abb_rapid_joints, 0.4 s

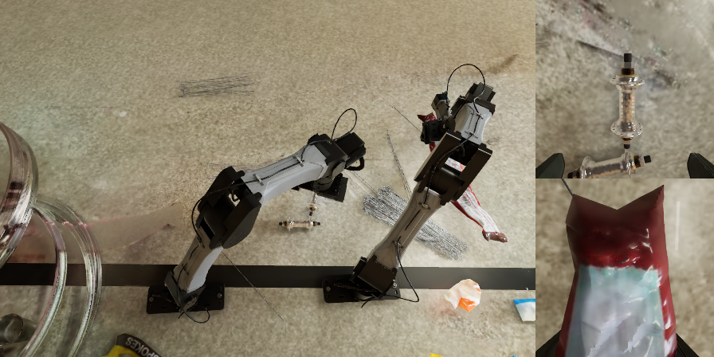R joints -38 139 120 -53 -9 -37, 444 -544 52, 34 -5 -94, 0 -100 5, 68. L joints -57 123 107 -67 -6 -38, 255 -137 101, 15 -4 -99, -33 -94 -1, 92. Camera -128 19 922, 46 -2 -89, -6 -100 -1
T_ROB_R: MoveAbsJ [-38.1,139.3,120.2,-53.3,-9.5,-37.1], vmax, fine, tool0;
T_ROB_R: g_MoveTo 68.0;
T_ROB_L: MoveAbsJ [-57.3,123.3,106.9,-66.6,-5.9,-37.7], vmax, fine, tool0;
T_ROB_L: g_MoveTo 91.6;

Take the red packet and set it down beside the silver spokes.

T_ROB_R: MoveAbsJ [-38.6,140.0,120.0,-52.3,-9.8,-37.7], vmax, fine, tool0;
T_ROB_R: g_MoveTo 27.6;
T_ROB_L: MoveAbsJ [-57.3,123.4,106.9,-66.7,-5.9,-37.7], vmax, fine, tool0;
T_ROB_L: g_MoveTo 92.2;
